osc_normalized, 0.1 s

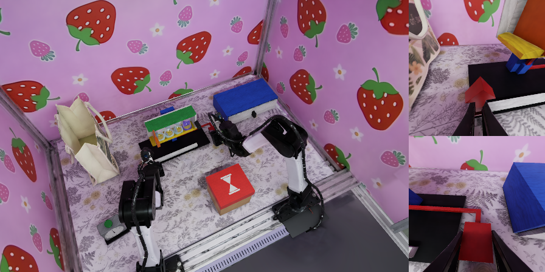R 464 -163 40, 86 8 -50, 9 -100 0, 46. L 437 175 49, 93 -13 -34, -13 -99 1, 11. Camera -185 196 1096, 50 -24 -83, -43 -90 -1

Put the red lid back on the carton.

[-0.032, -0.004, 0.005, 0.000, 0.000, 0.000, 0.22, -0.016, 0.004, -0.002, 0.005, 0.007, 0.000, 0.99]
